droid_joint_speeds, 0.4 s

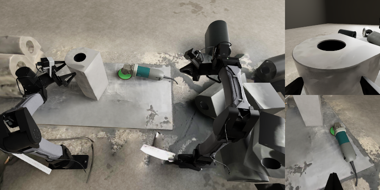R joints -8 99 98 -62 -55 -59, 400 -254 290, 37 78 -51, 90 -43 0, 0. L joints 21 91 54 37 73 2, 414 329 287, 62 -79 -2, -79 -62 -4, 92. Camera -107 -39 904, 51 -1 -86, -1 -100 1

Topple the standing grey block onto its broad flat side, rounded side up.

[0.00, 0.00, 0.00, 0.00, 0.00, 0.00, 1.00, -0.36, -0.36, -0.24, -0.10, -0.50, 0.54, 0.00]
